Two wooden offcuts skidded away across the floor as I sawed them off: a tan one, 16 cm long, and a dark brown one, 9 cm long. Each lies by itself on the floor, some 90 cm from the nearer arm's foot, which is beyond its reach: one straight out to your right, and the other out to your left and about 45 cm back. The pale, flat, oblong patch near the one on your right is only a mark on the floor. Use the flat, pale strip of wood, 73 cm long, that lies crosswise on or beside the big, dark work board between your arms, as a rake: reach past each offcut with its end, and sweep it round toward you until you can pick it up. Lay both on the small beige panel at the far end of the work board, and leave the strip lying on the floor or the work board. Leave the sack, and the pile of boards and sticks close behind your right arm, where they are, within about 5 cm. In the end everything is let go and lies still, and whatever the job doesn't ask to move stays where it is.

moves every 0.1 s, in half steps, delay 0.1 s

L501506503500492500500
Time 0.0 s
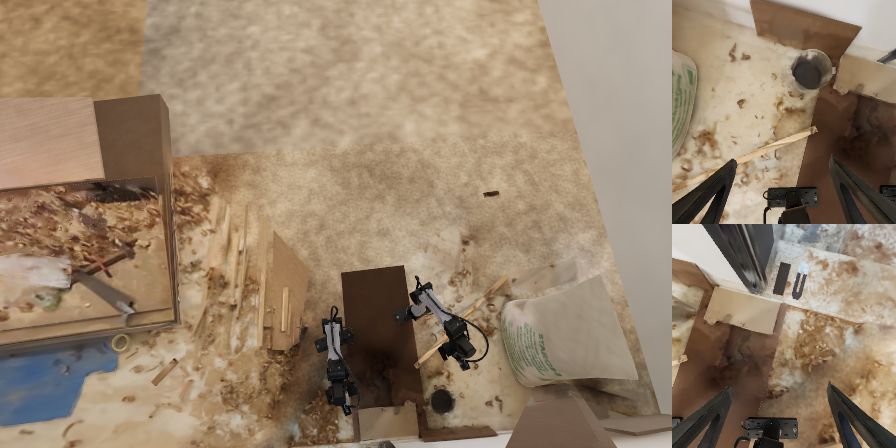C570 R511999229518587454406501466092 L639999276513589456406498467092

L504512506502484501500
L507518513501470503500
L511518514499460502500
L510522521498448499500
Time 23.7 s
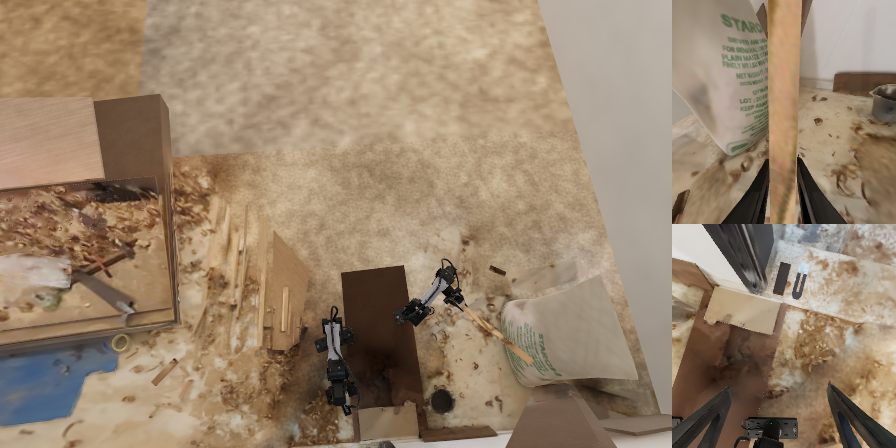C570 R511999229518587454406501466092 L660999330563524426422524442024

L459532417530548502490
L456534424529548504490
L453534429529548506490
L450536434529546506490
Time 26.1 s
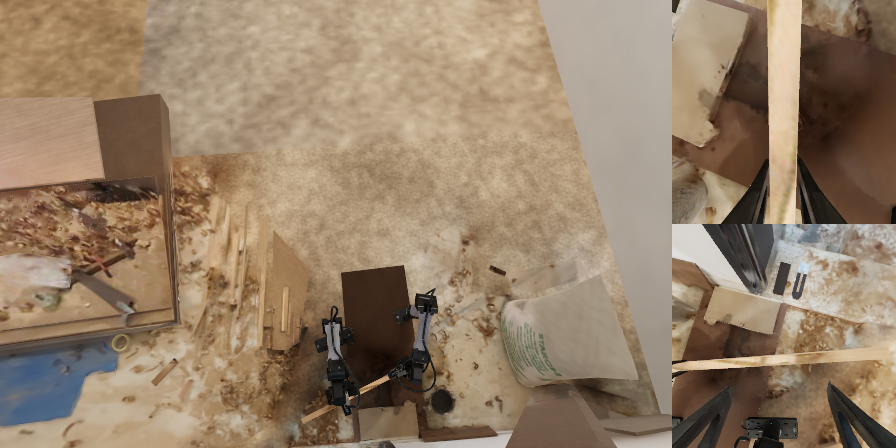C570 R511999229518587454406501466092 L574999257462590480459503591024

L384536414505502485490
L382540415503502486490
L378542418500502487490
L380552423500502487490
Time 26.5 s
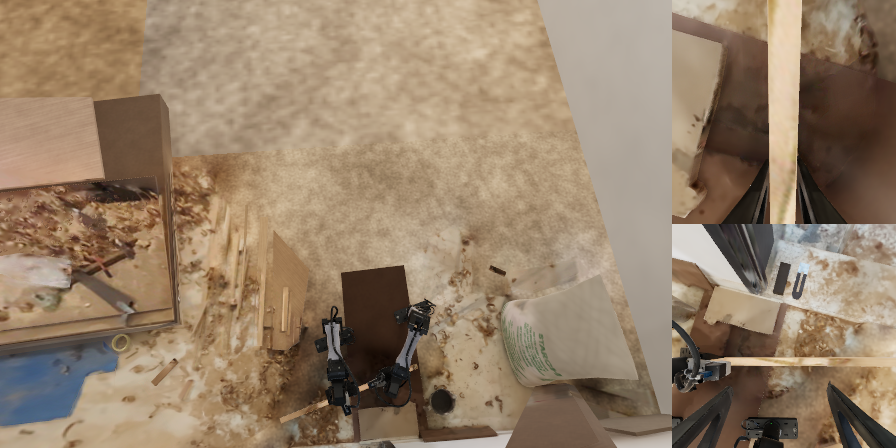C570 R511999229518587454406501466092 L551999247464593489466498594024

L382560429500504487490
L402566437500502487490
L418566440497500487490
L445554450495498488490
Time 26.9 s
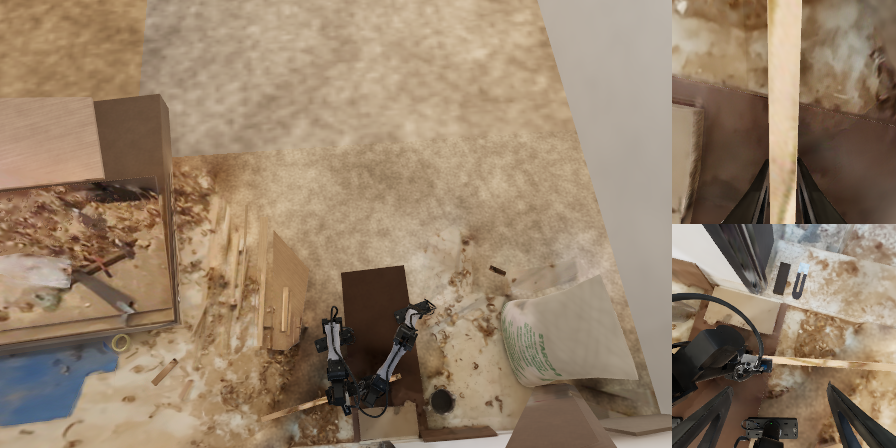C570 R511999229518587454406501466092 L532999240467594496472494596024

L463542454494496490490
L484522465494496490526
L496510469491496491526
L502510479493496492520
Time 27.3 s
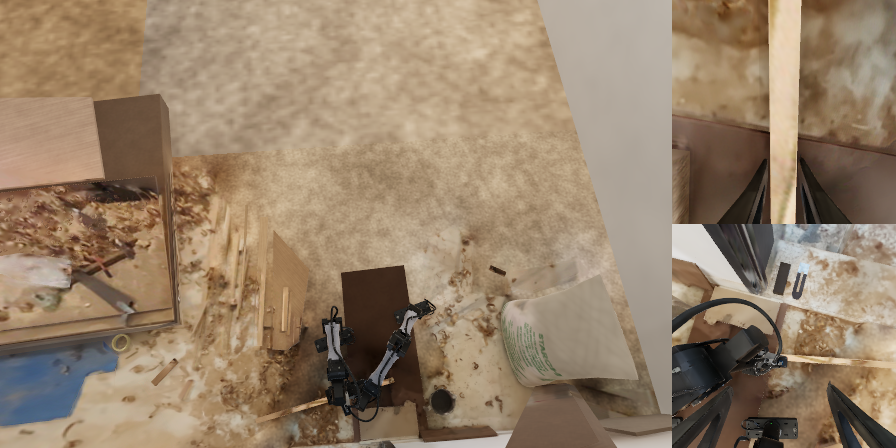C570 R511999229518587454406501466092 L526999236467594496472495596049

L506516483494496490500
L505516485494496490500
L505516485494496490500
L507516486494496490500
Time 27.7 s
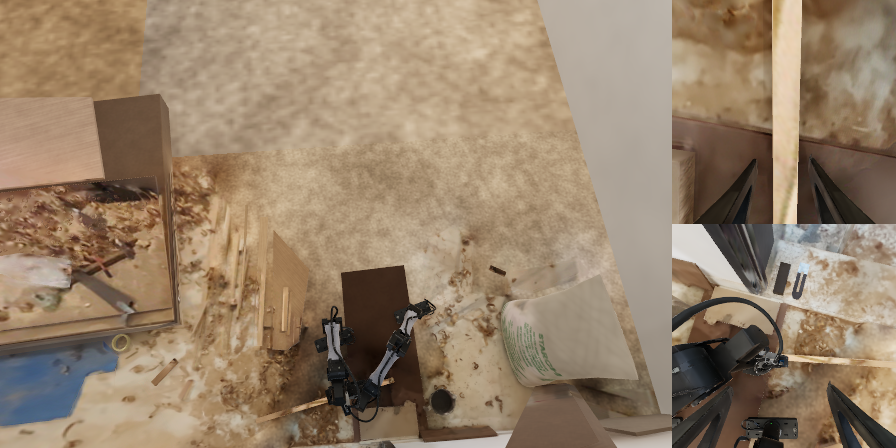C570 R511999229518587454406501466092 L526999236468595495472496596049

L507512486496496491500
L507510490496496494500
L507508495
L507508499
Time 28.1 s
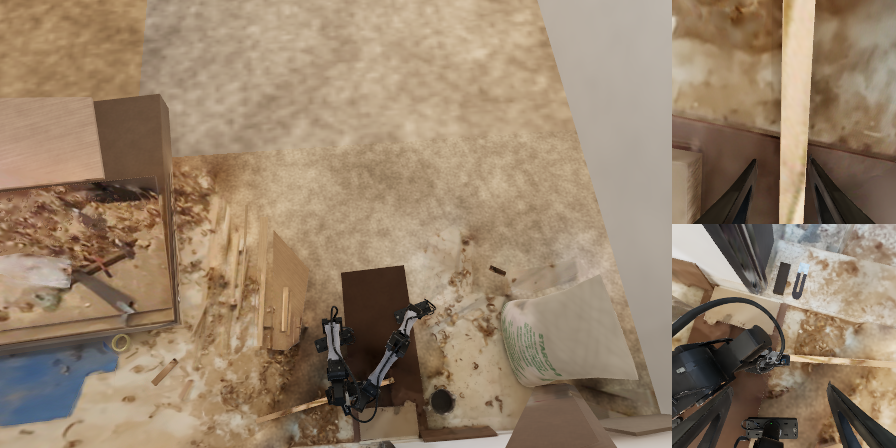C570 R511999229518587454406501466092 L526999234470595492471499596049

L506508501
L505508503
L504508502
L505508503
L504506505
L503506504
L503506504
L503506504
L503506504
L503506504
L512486511
L521464515503496499500
L554436530504488500500
L584410538506480501500
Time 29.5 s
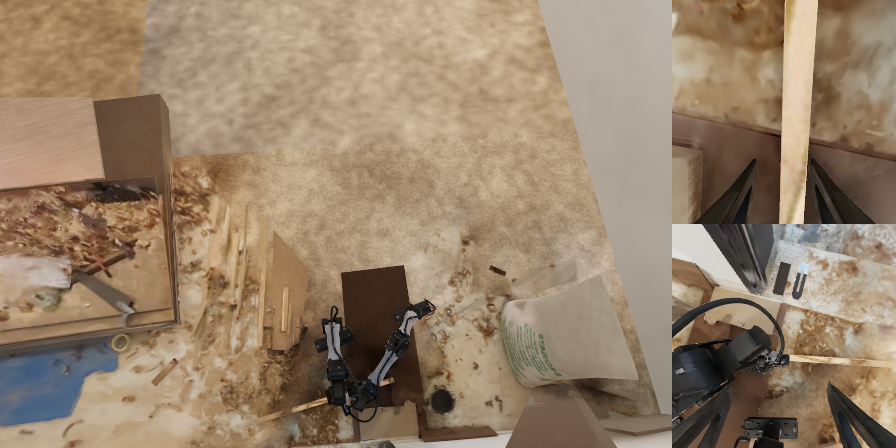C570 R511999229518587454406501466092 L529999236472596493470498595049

L614392540504470505500
L627378533498464508500
L631376538495462511500
L630384544493462510500
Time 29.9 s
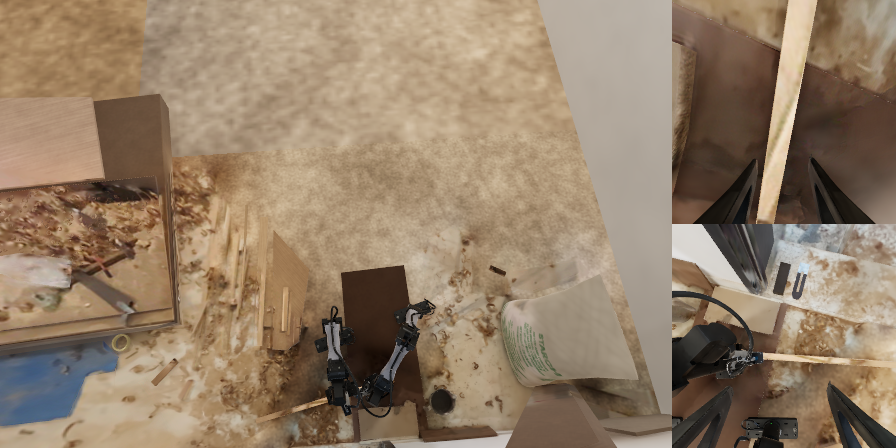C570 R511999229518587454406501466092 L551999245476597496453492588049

L631402551495462511500
L631414555495462509500
L631422560495462509505
L628426563493464510505
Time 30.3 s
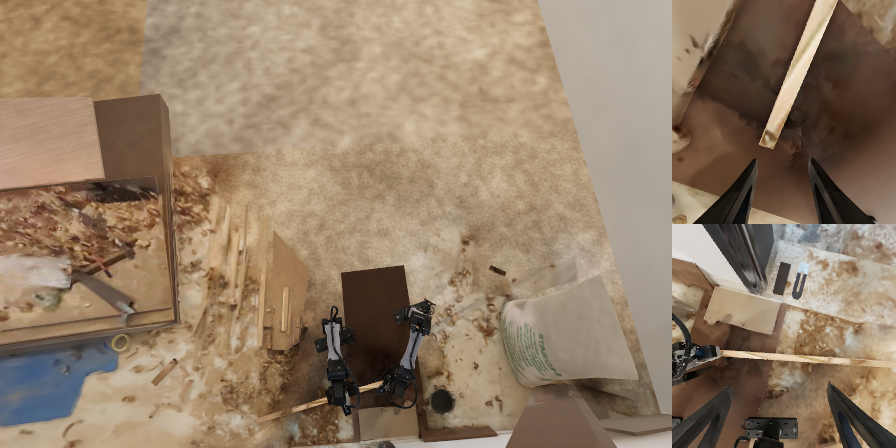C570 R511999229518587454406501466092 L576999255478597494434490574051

L627432564490462511500
L625438568488464510500
L623444571489464508500
L619448574487466507500
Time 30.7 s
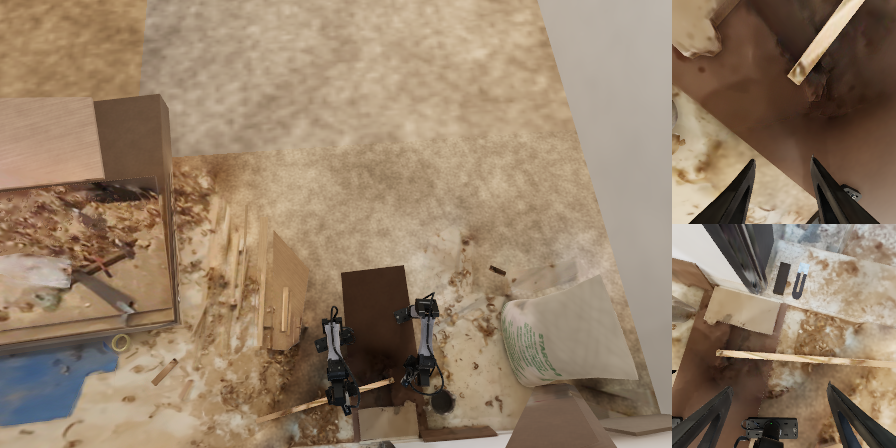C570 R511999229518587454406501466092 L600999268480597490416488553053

R502506501502508501500 L617452575487466504500
R503514499503514499500 L616456577485468503500
R506528501505528498500 L614460580484468501505
R505538503507540499500 L613462582485468499505
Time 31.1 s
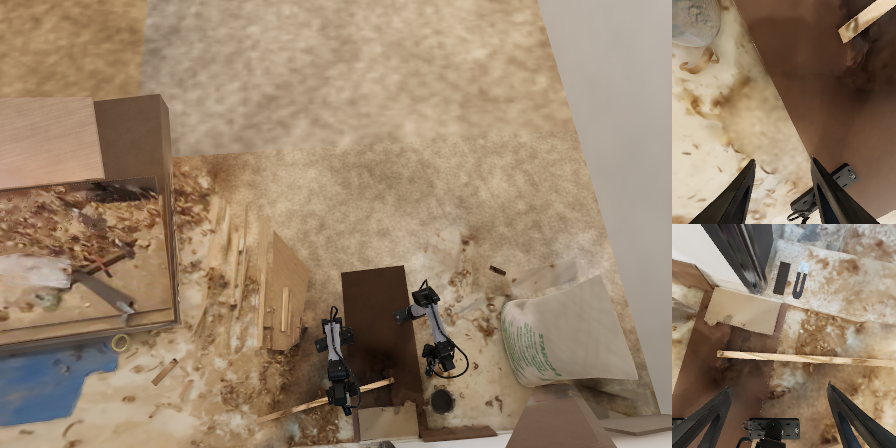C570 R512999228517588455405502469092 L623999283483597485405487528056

R504542509507552499495 L609464585484468496500
R500542509504562500495 L609466587483468494500
R498546508504568500491 L607466590482468491500
R496548507503572499493 L606464592481470488500
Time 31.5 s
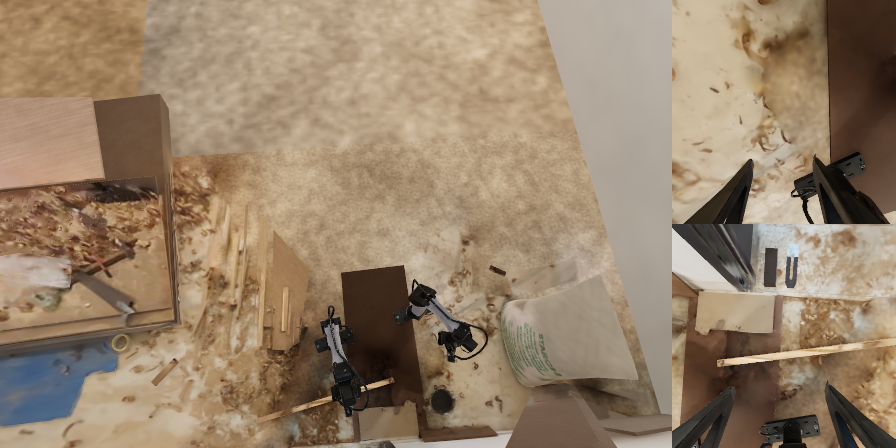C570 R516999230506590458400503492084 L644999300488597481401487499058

R495550506502572501491 L609462591482470486500
R495552506499572502493 L614460589483470485500
R496554507499572502490 L615462592484470483500
R497558505499572502493 L612462597483470480500
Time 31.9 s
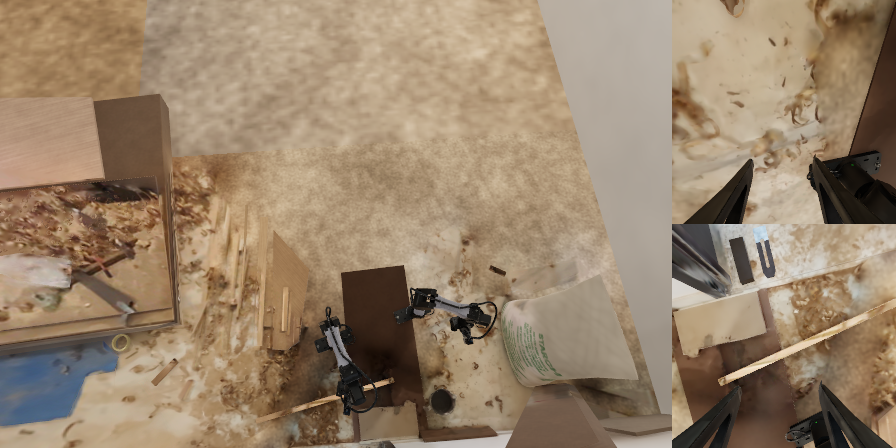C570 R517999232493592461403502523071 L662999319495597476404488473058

R500562504498574504491 L610462601484470478500
R500566504498572504493 L612460602485470477500
R502566505497572505500 L615462605486468475500
R501564507495572504500 L615464610488466476500
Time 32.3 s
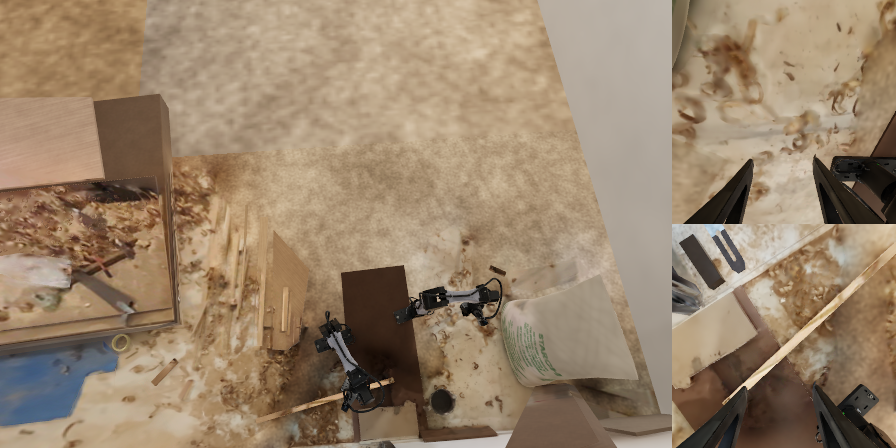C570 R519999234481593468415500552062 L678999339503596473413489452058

R502566510495572504500 L611464613489466474500
R503566513495570506500 L612464615489464474500
R505568512493570505500 L607464620489464472500
R506568514492568507500 L608466622489462472500
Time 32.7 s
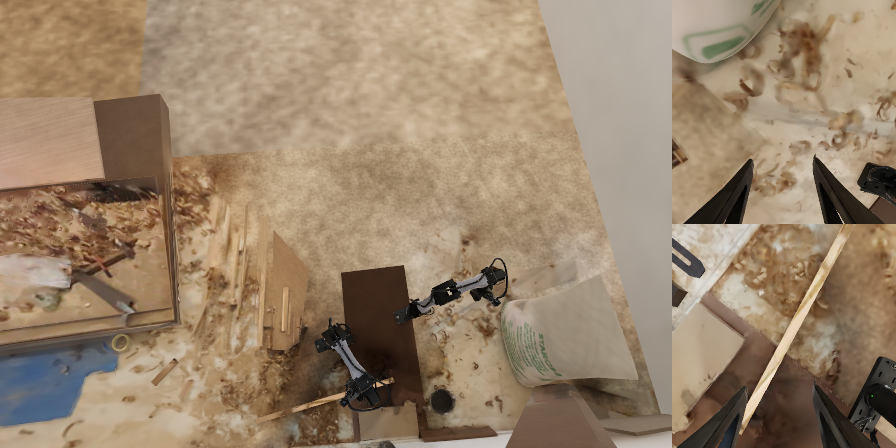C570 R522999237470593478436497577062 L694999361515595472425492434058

R504564513492564507500 L603466624489460472500
R504558513492560507500 L605466625489458472500
R504546511492550507500 L597466619489458472500
R502536510493540505500 L591466613489458472500
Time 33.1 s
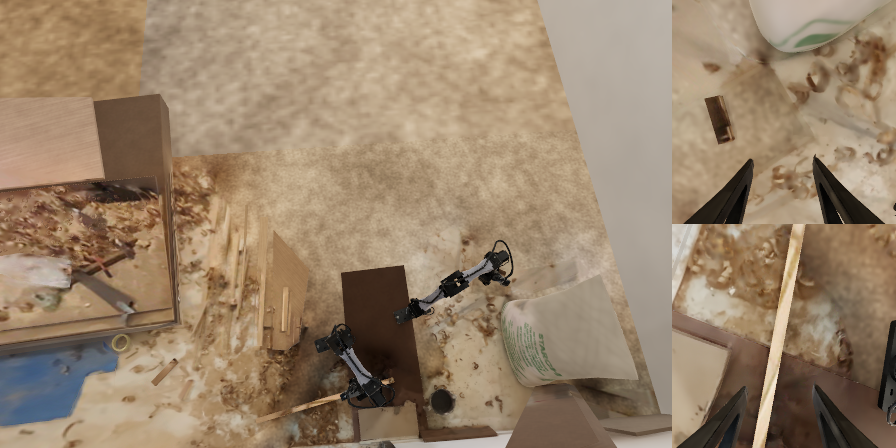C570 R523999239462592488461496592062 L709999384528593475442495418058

R499522506493526505500 L572464588491466473500
R497514505495514504500 L559460568494474477500
R498510504498506504500 L539454533495486479500
R496510503 L527452514496492482500
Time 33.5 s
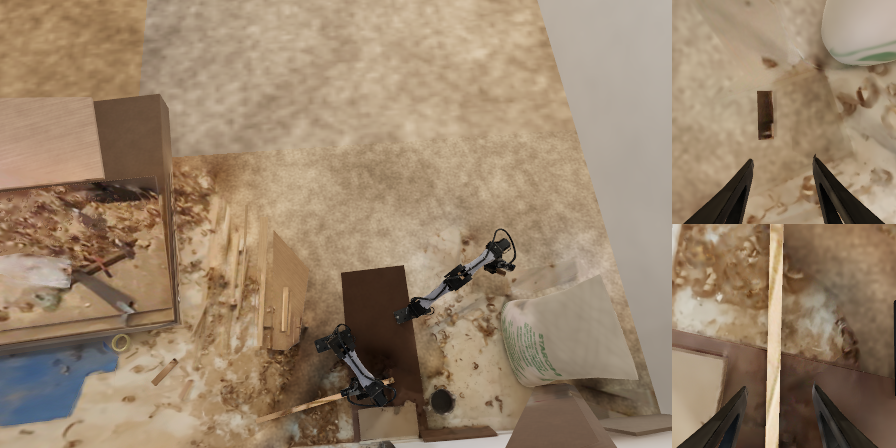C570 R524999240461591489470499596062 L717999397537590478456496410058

R496510503 L519452503497498485500
R495510504 L517452502499500484500
R496506503 L515452501499500484500
L513456500498500486500
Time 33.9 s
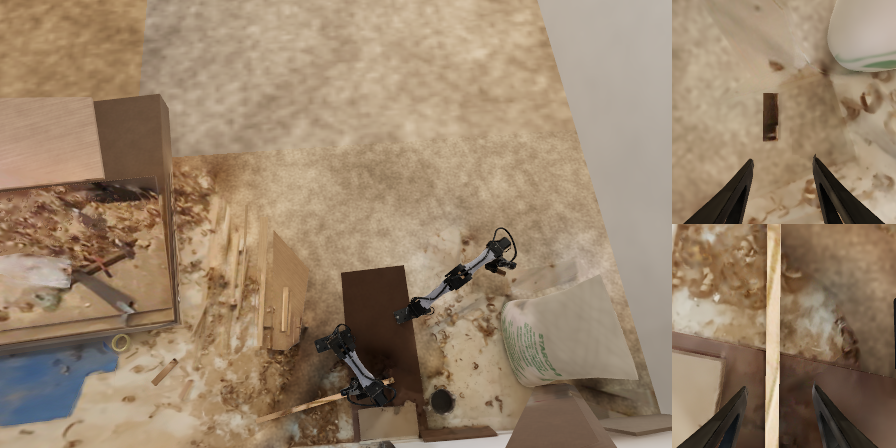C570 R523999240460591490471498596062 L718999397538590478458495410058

L513456502500500487500
L508464502501500489500
L503474499501500494500
L501480498
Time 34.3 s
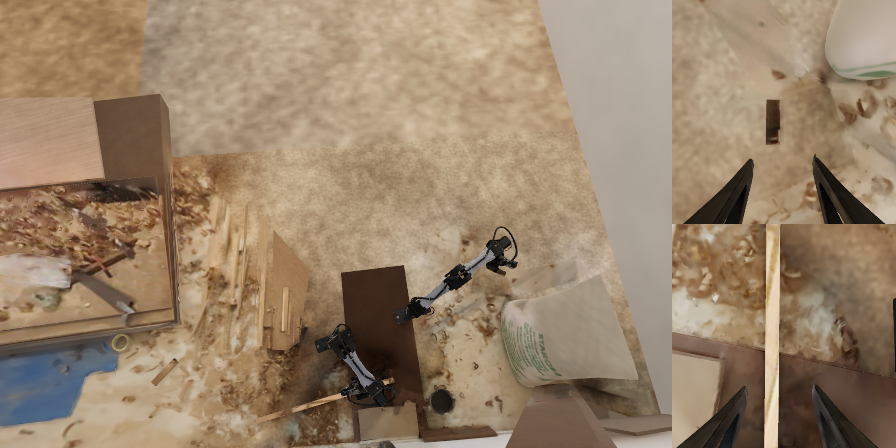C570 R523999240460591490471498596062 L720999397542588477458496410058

L500480500
L500482500
L500484500
L500488500
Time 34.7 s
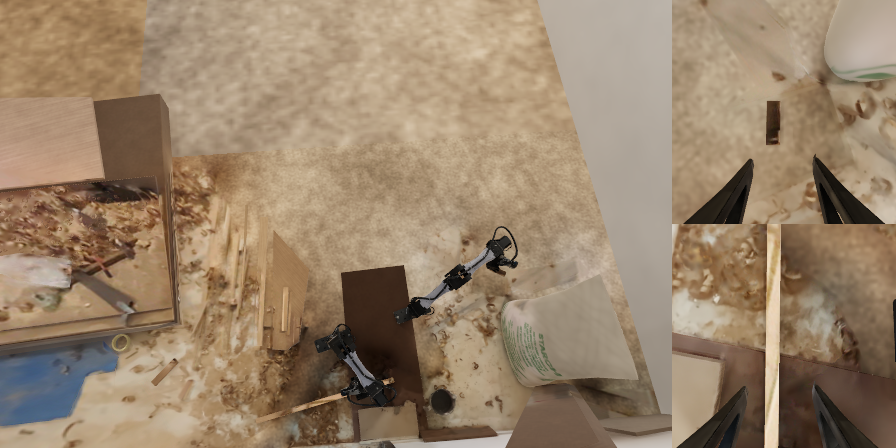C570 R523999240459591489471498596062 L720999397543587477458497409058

L500494500
hold
hold
hold
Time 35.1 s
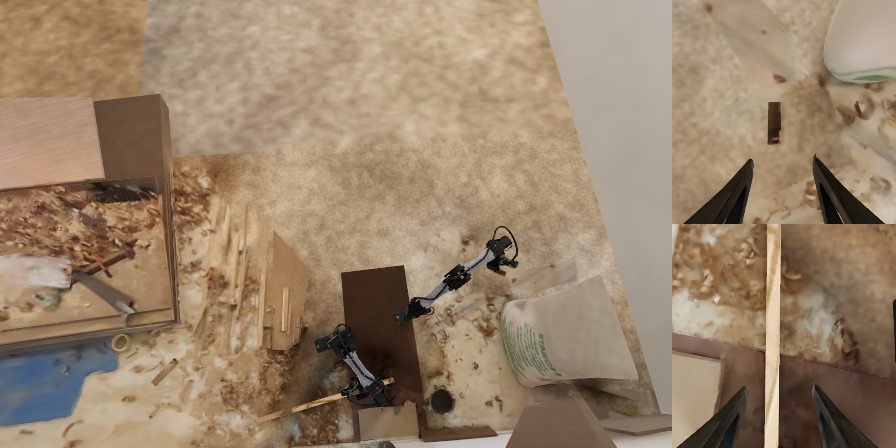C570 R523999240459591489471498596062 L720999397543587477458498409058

R503518495 L507520499
R504536488 L515536501
R505564482502502501500 L530568499499502502500
R502580479 L536602496497504505500
R497584485 L537636494495504511500
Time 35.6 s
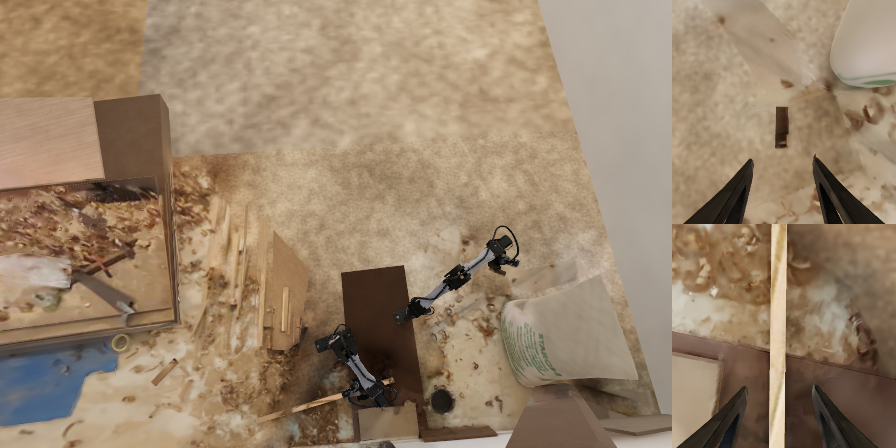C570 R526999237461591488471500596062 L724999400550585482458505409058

R492582494 L535666484489504517500
R490558497 L521672481488502519500
R489538499 L507664481491502518500
R490516497 L494634481492500516500
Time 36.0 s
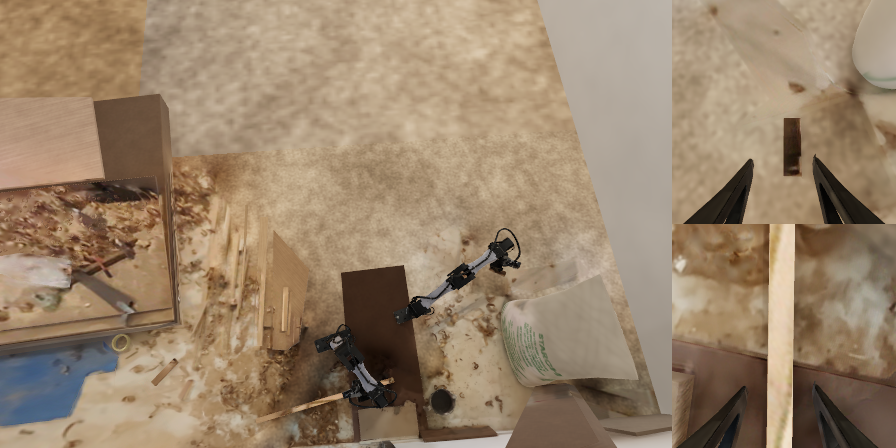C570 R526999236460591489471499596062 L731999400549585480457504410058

R491508495 L487612482492500516500
R491508500 L487592482492502516500
R491508500 L487582482493502514500
R491508500 L488578483493502514500
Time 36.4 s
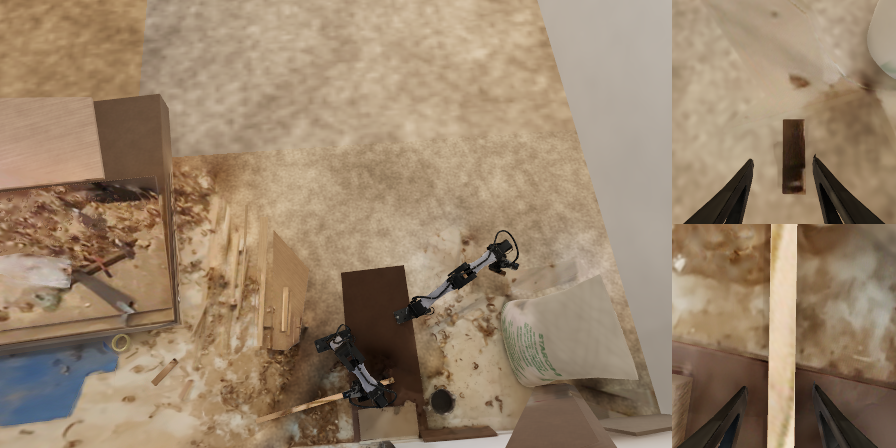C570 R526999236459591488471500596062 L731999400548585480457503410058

R491508500 L488574483493502514500
R491508500 L488574483493502514500
R492508503 L488572483493502514500
R492508503 L488562485495502511500
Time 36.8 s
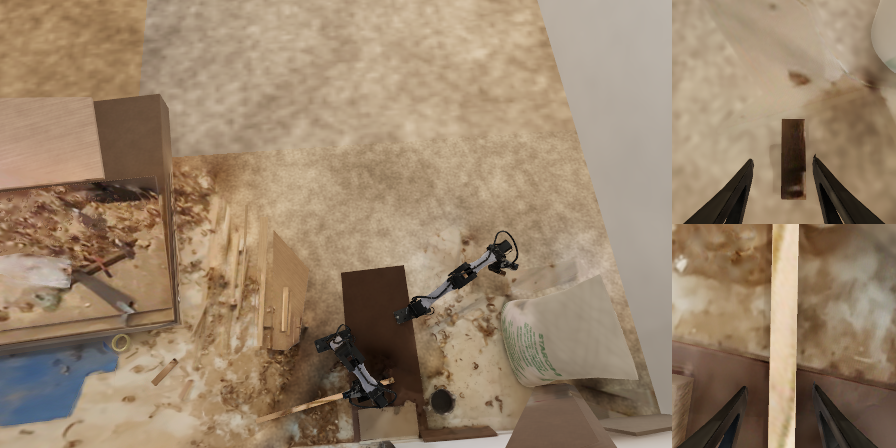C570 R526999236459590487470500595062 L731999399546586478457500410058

R492508503 L491538491498500508500
R492508503 L496514498
R492508503 L495512497
R492508503 L495510497
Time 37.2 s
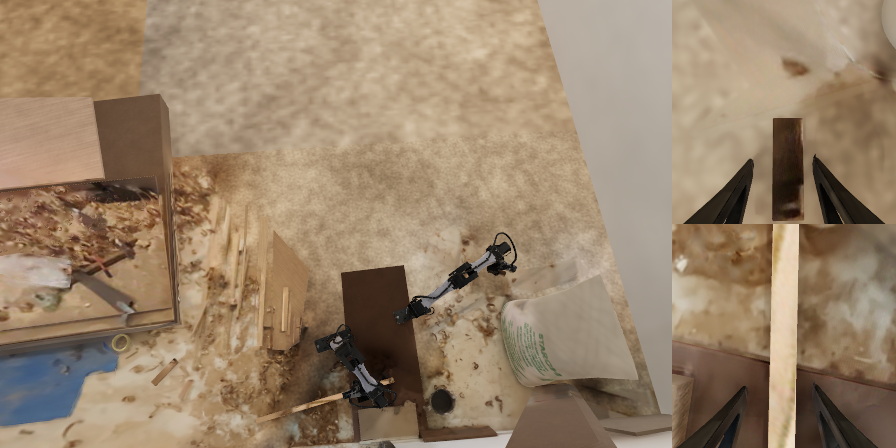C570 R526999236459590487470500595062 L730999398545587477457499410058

R492508503 L495512497
R492508503 L495510497
R492508503 L495510497
R492508503 L495510497
R492508503 L495510497
R492508503 L495510497
R492508503 L495510497
R492508503 L495510497
R492508503 L495508497
R492508503 L495506497
R492508503504504500460 L495506497500500504460
R492508503504504500460 L496506498501500503460
R495508506504504500460 L497506496499500502463
R495508509505502498475 L496506495498500504471
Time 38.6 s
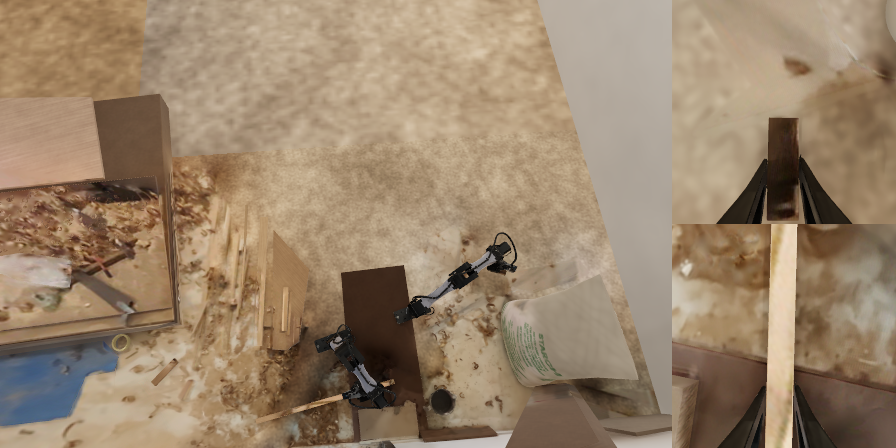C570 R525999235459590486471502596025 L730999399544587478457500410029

R495508509505502498476 L494506495498500504471
R495508509507502499476 L496506495499500502471
R497508510507502499490 L497506496
R487486507 L485486486498502504490
R478462507 L475466478499504502490
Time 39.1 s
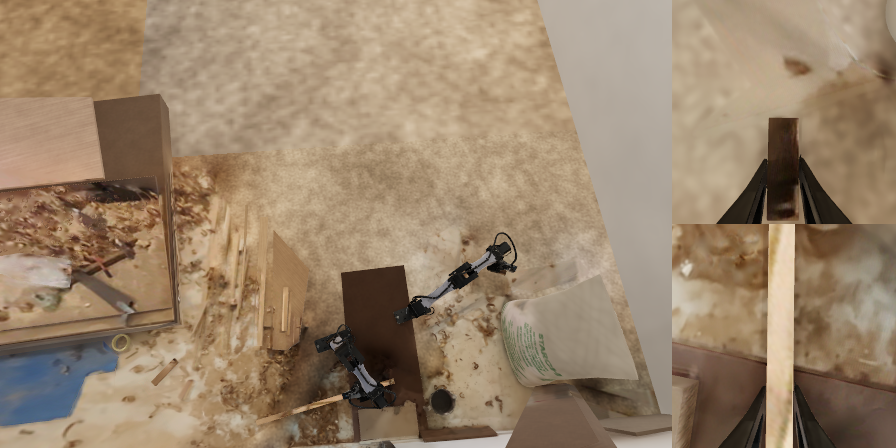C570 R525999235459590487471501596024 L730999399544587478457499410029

R446430504503504504490 L450436457499508502490
R429398491492502503490 L432408443500512500490
R399380478482500509490 L423384427503520495490
R374380474478498518490 L427364423505524485490
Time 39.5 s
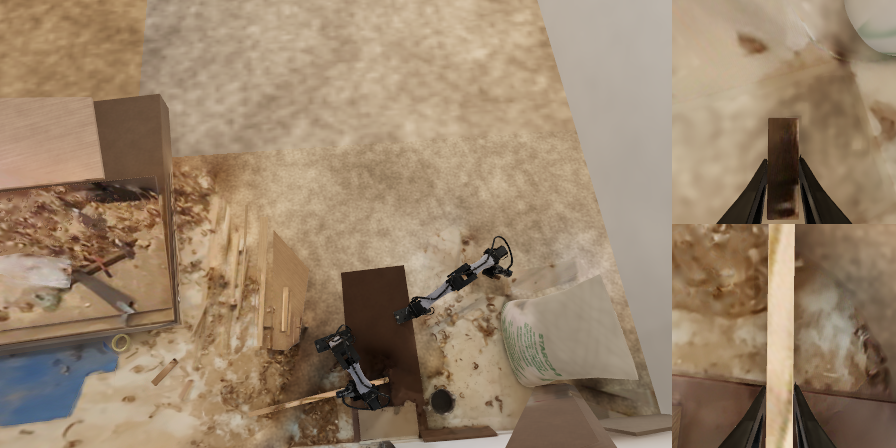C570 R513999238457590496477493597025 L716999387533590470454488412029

R353390479479496528490 L431356411508526479490
R343394487482496536490 L434364401508528479490
R338394492484496541490 L435380389507530481490
R336390495486496545490 L437394385505530482490
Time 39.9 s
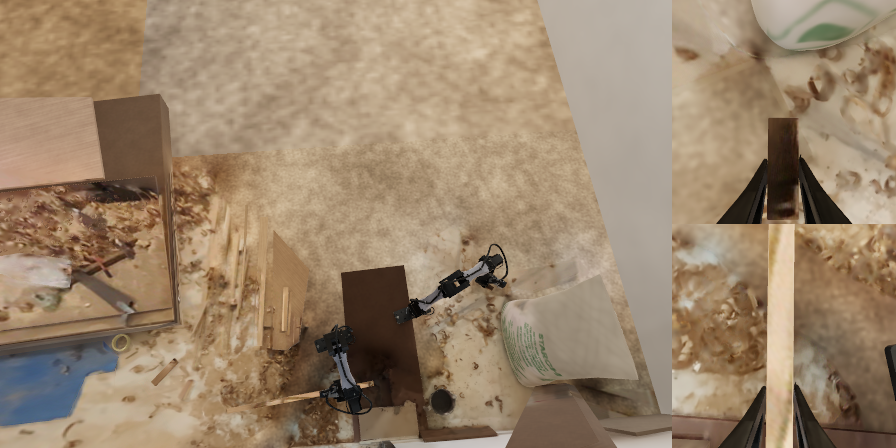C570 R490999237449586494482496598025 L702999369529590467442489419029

R336386500487496547490 L437402381504528484490
R339382503488496550490 L440406380505526485490
R340376511492498552490 L441410378505526485490
R342372520497500555490 L441414378504524484490
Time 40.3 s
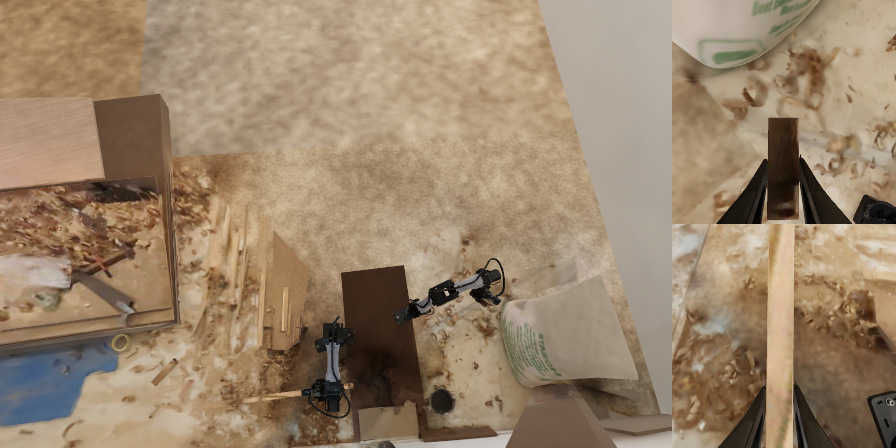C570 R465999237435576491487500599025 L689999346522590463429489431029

R345366527500504554490 L439420377503520486490
R350360531501506555490 L437422376502520487490
R361360535503506551490 L434426374499518488490
R373356534504506549490 L432430378498516490490
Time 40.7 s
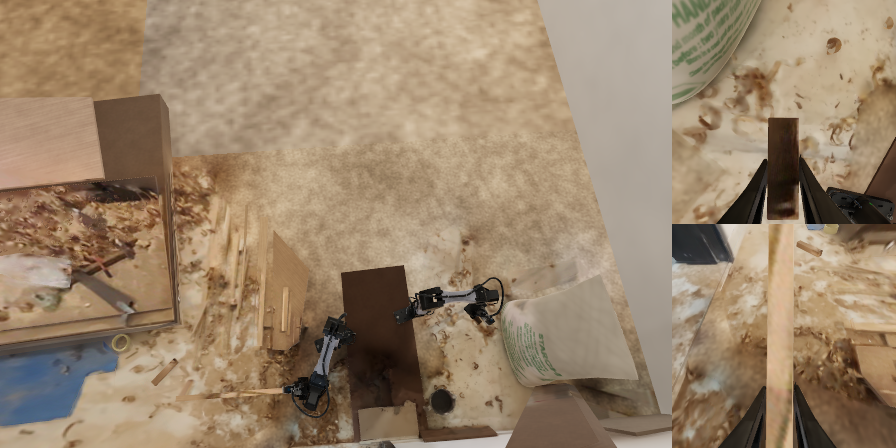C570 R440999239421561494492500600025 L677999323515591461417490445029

R403368532503506542490 L427432378496516491490
R429378525502504537490 L427434380496516491490
R462400517497502528490 L421436381493514492490
R480414512495502522490 L420434383493514492490
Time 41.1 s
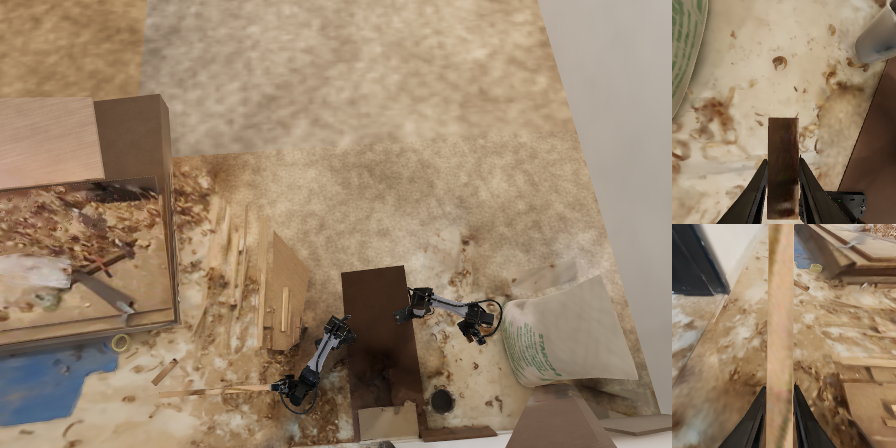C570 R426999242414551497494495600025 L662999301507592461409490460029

R491420509491504518490 L419432385491512491490
R494420508486506518490 L422426384488512489490
R494420508485506517490 L424418381484510487490
R494422508485506517490 L425416379481510488490
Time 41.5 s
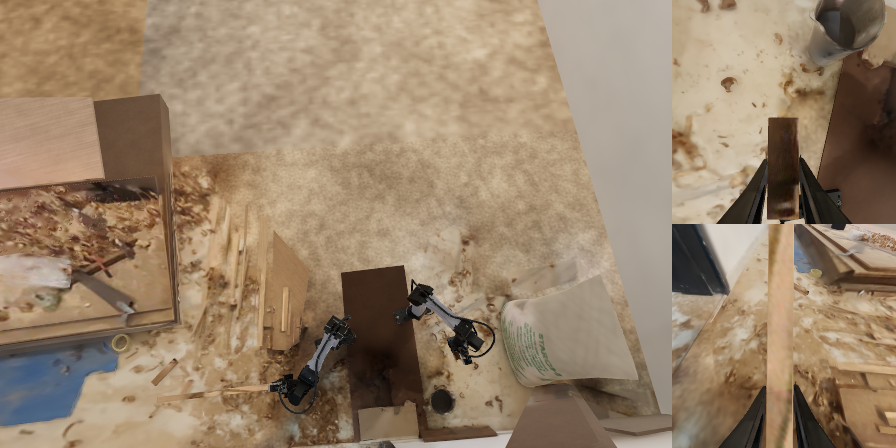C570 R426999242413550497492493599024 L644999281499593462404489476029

R495434509487506516490 L424424376480510490490
R498456508490504511490 L421434377482508491490
R498482504495502504490 L417438377481508493490
R499496497 L417438377479508492490
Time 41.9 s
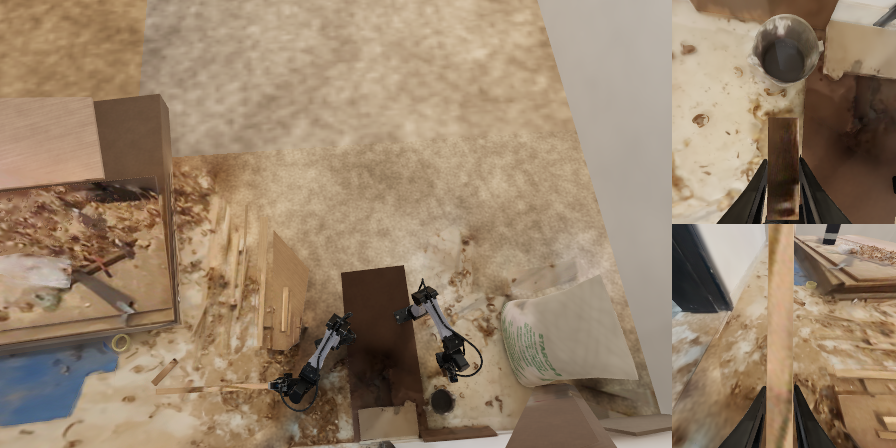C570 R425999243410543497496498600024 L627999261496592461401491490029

L415444376477508493490
L412448377477510493490
L412462377479510494490
L413474375479510494490
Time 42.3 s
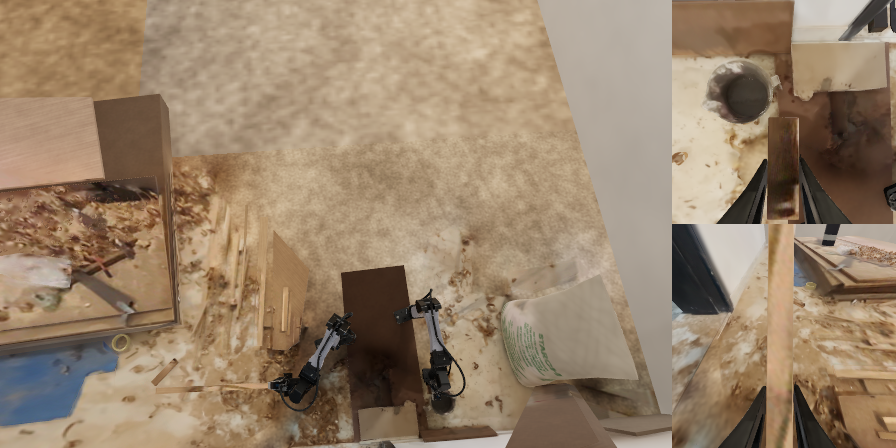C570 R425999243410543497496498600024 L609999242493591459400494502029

L421498377480510495490
L427514380482510495490
L442536385484508496490
L452548388484508496490
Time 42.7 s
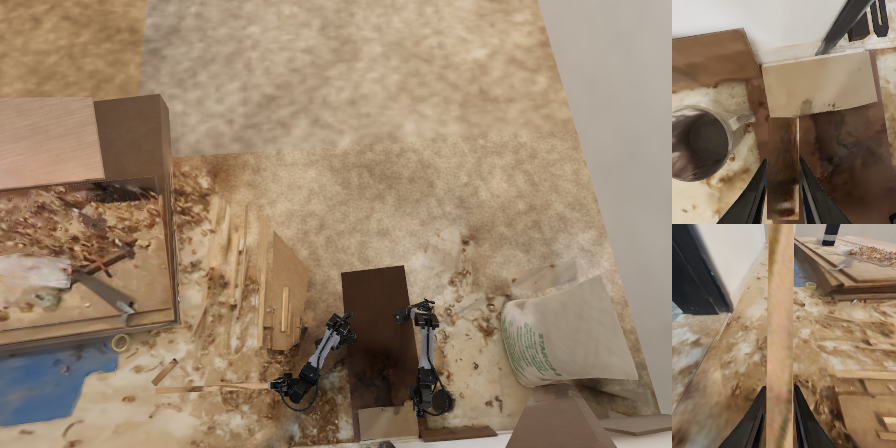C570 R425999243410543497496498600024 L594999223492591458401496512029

L468556401484508496490
L477556408484506496490
L488534427485506499490
L492518440485506499490
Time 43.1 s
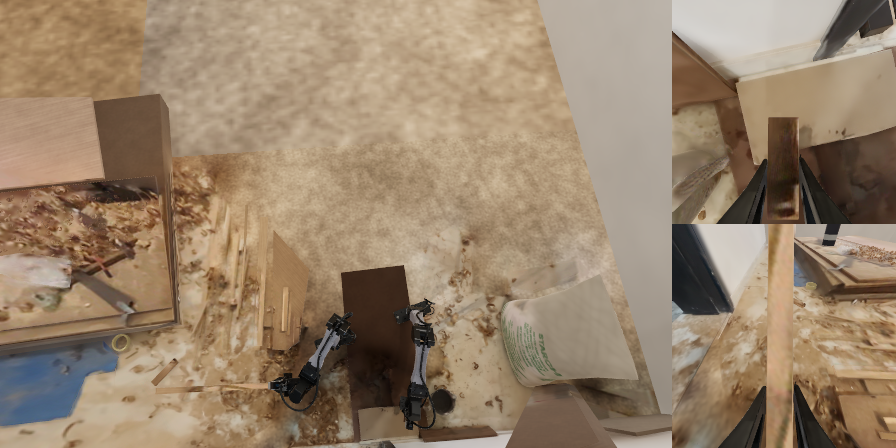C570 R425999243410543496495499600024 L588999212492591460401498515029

L498482452482504500490
L499458462482504500490
L501448467482504500490
L504446466482502500490
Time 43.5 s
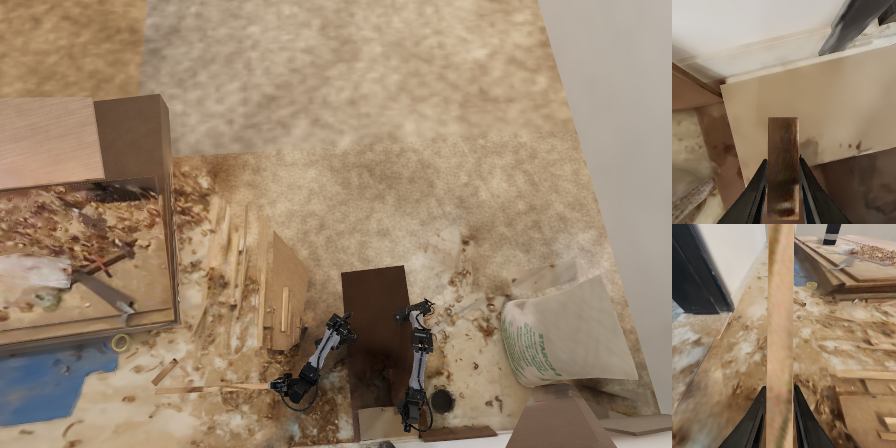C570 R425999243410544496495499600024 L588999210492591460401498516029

L504448466482502500490
L502446465482502500490
L503454472486502502490
L505468482490500502490
